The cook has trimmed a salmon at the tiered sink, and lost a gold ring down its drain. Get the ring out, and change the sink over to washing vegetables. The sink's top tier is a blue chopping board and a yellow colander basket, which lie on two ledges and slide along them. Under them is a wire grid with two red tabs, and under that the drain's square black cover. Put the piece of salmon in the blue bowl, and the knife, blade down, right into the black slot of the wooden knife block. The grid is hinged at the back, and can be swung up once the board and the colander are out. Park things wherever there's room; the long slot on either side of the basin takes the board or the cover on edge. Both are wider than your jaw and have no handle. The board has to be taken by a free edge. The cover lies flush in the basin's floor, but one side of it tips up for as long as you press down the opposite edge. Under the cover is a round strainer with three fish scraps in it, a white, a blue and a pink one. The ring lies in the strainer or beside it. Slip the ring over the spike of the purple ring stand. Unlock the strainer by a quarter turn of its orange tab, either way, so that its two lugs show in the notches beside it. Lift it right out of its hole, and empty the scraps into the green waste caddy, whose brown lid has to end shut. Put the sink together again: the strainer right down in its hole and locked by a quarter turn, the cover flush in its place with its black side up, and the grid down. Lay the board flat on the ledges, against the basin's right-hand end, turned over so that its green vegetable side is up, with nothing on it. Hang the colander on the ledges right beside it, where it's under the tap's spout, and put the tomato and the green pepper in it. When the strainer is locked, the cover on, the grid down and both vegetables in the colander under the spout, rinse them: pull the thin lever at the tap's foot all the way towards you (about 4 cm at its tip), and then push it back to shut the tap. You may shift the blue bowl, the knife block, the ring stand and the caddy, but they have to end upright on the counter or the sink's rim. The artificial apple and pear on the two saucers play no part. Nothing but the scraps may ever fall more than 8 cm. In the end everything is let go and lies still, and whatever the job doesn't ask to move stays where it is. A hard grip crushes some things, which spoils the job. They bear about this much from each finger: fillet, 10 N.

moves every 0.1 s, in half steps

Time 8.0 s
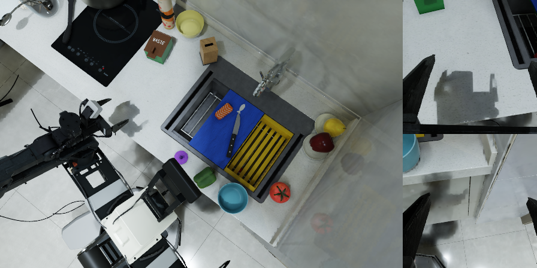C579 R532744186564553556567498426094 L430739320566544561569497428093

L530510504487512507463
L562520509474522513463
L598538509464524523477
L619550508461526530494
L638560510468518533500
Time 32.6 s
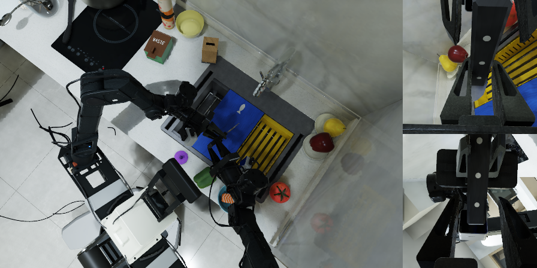C579 R510721288455522587453577456037 L520729292583520448454578457018

hold
hold
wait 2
R509496482
R519490464
R526486454
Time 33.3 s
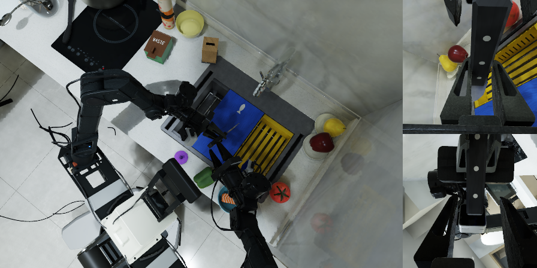C579 R512720284455522586453576456039 L520729292583520448454578457018

R528486456
R517492472
R507498488
hold
R500504497
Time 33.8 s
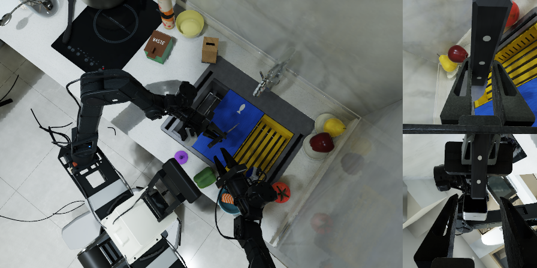C579 R515719280455521587453577457039 L520729292583520448454578457018

hold
hold
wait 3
R517494465500500490500 L498496534492478507490
R536490432502498478500 L498490567484458513490
R550486415503500454500 L495478593482446513490
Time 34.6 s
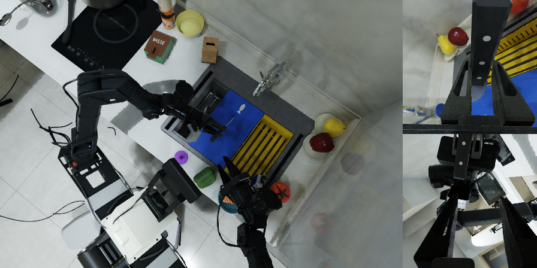C579 R517720273455525586460580455039 L520730297588523459456571446018

R553488412505500433500 L496472604478438511490
R550494412505498427500 L494470607478436508490
R550496412502498427500 L491472605477436507490
R551502410497498426500 L491472605476436504490
R549502409497496426500 L493472605478436503490
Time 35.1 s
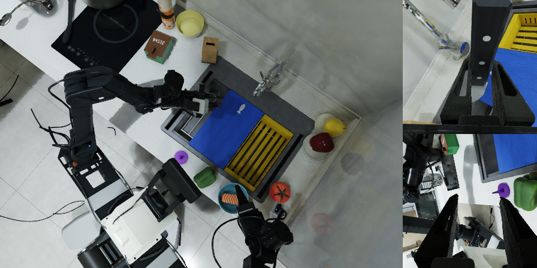C579 R531721250478549584527586457039 L519725326594531512495549413018

R549500409495498427500 L493474605477436500490
R548502411492500427500 L492474603477434497490
R546500414489498427500 L490478602479434494490
R546502414486498428500 L493482599481436492490
R547502415483500428500 L493488599481436492490
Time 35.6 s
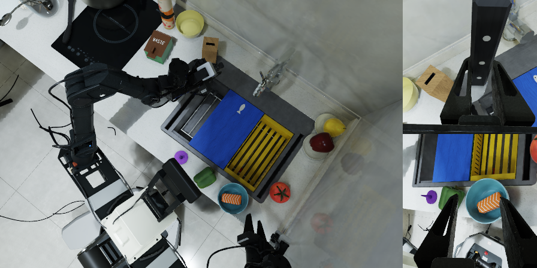C579 R543724228511562578576545453039 L516720352574535557550528418018

R547502415481504428500 L493492599482434491490
R541500423478506434500 L493492599486434489490
R538500430478508441500 L493496599488434486490
R521498461488506467500 L493498599492434484490
R507498485497504490500 L494500600495434483490
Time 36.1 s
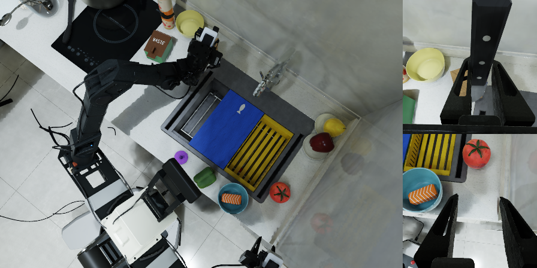C579 R550725213541562567585501447039 L512716377534536587591508460018

R500496500 L495504590498442483490
L495508583502450484490
L500514548502472491490
L505516519500492500490
L503512502
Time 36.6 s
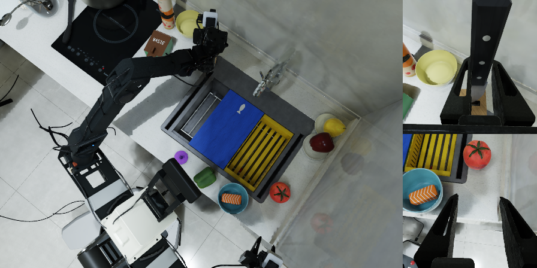C579 R551725213541562567585501447039 L511717390512534593599500487018

hold
hold
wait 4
L499508502503498500490
L496516502
L496532502
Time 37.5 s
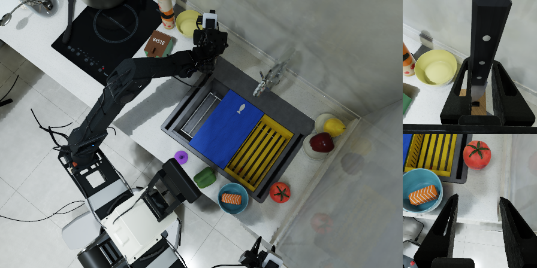C579 R551725213541562567585501447039 L511719390511533594599498488018

L496538502
L499548502
L500556500
L500570500
L500580500
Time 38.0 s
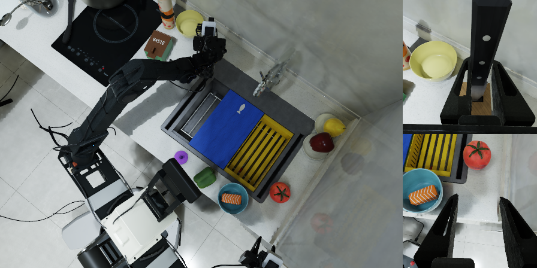C579 R551725213541562567585501447039 L510730390511532594599498489018

L500588500
L500592500
L498576499
L498562499
L500534500
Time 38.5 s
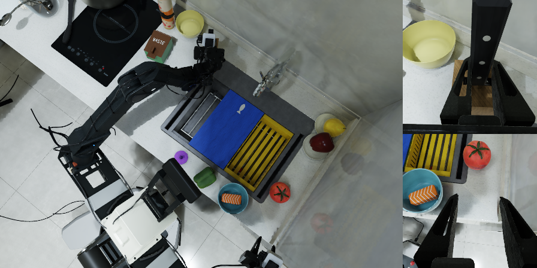C579 R551725213541562567585501447039 L510745390511533594599499489018

L500516500
L500508500
L500506500
L500506500
L500506500
L500506500
L500506500
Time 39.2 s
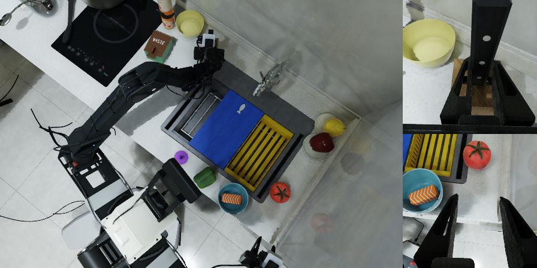C579 R551725213541562567585501447039 L510746390511533594599499489018

L500506500
L500504500
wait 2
L500502500502500501523
L500502500502500501523
L500502500500500500518
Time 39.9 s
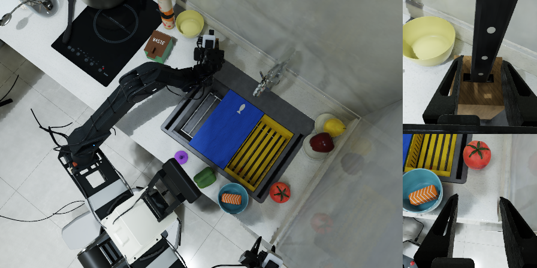C579 R551725213541562567585501447039 L510748390511533594599500488037

L500494500
L500490500
L500492500
L500494500
L497484469502502501500
L494478437500506503500
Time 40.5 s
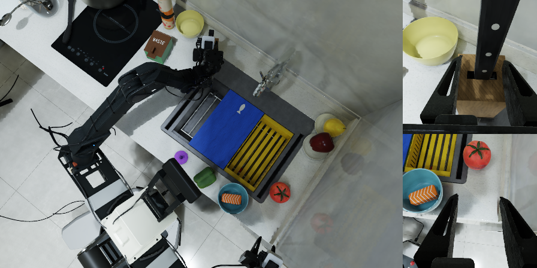C579 R551725213541562567585500447039 L509747387511533594599501488039

L500480429499528514525
L505482440497544526525
L499492456498552532514
L500496464501558534500
L499502466504558534500
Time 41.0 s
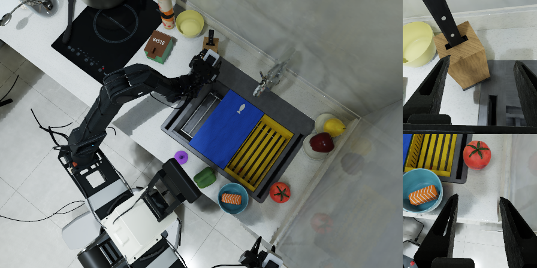C579 R551725213541562567585500447039 L512747373541541581580527446063

L497504469507558533500
L498508468511560532500
L498510468512558530500
L497514465512558530500
L499514463513560528500
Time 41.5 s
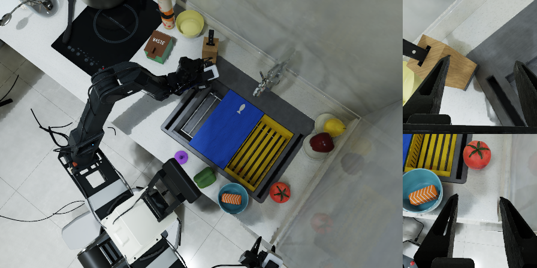C579 R551725213541562567585500447039 L513750363568549554528551419063

L496518463514560527500
L496520463513560526500
L497522462514562524500
L499522463517564521500
L499522463518562517500
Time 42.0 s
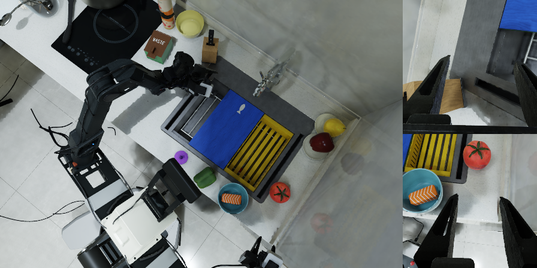C579 R551725213541562567585500447039 L513755352579559518468564430063

L499526463518562517500
L497530462517564514500
L497532462514566511500
L496534461514566508500
L497536459515564507500
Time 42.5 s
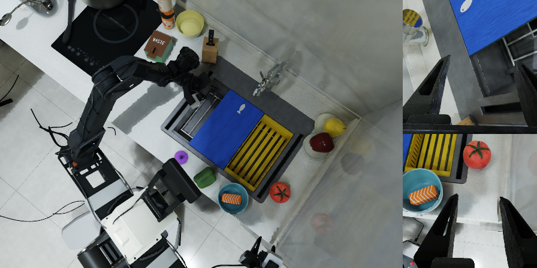C579 R551725213541562567585500447039 L513761341573565482432569476063

L498538458515564504500
L498538455512566502500
L497538452511566499500
L497540449511566499500
L499538450511560499500
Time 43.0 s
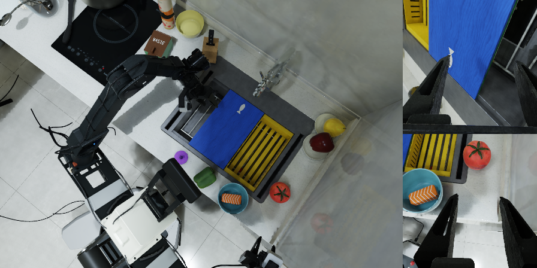C579 R551725213541562567585500447039 L512768330555569454436571530063

L499536456508554499500
L498524473502530501500
L502516488498506503500
L499508494
L500504497
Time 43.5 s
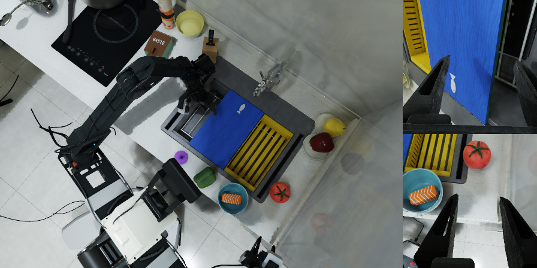C579 R551725213541562567585500447039 L511771326546570446443570543063

L500502497
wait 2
L510516487
L519530477
L522542469
L522546466
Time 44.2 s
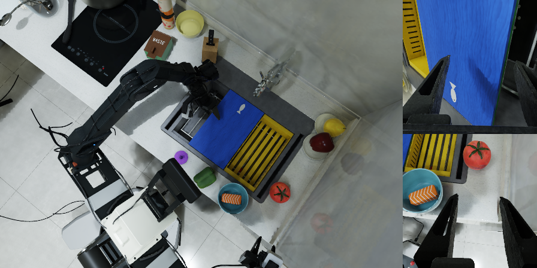C579 R551725213541562567585500447039 L515776322547570447443570543063

L521544468
L519542469
L509528482
L501514493
L502482497497500498500
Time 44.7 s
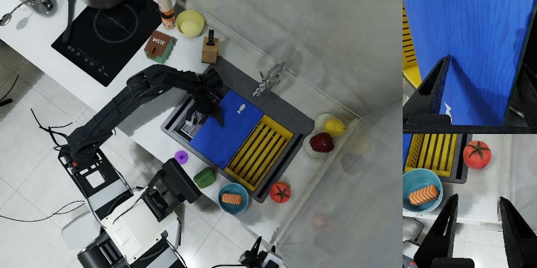C579 R551725213541562567585500447039 L518782317546570446443570542063

L508452496493500492500
L511430496490500484481
L510416497487500477481
L511416499482500471467
L514420498481498467476
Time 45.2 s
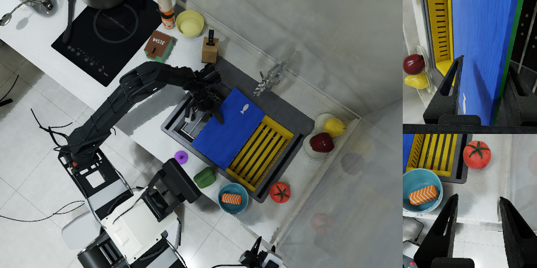C579 R551725213541562567585500447039 L520767315556554437455583532031

L509452502489498478465
L502480504498500493475
L500490503500500497489
L499498504500500500493
L499498504500500500493
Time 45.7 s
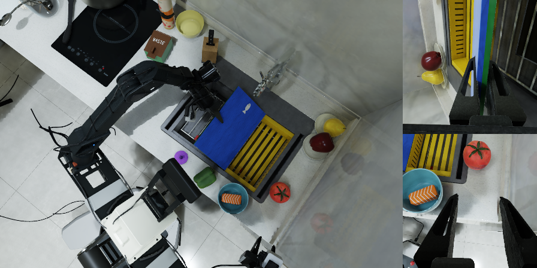C579 R551725213541562567585500447039 L521763315559549435461587529008

L499498504500498500493
L499498504
hold
hold
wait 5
L500462500
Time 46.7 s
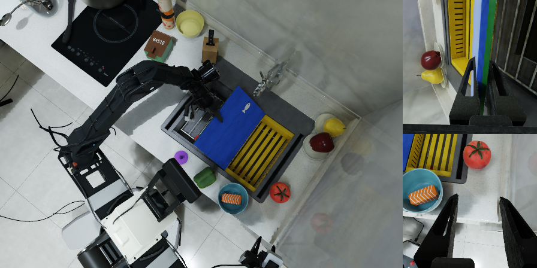C579 R551725213541562567585500447039 L521762315559549436460587529008

L501424498
L504384501499496502493
L506364505500490503493
L501388506495476519493
L494418508489462533493
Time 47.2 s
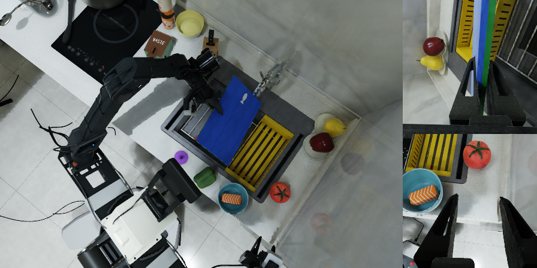C579 R551725213541562567585500447039 L519743318559557443441579517008

L487442513487450538493
L484450513489444540493
L480450515490440538493
L478452515488438534493
L477454520489436530493
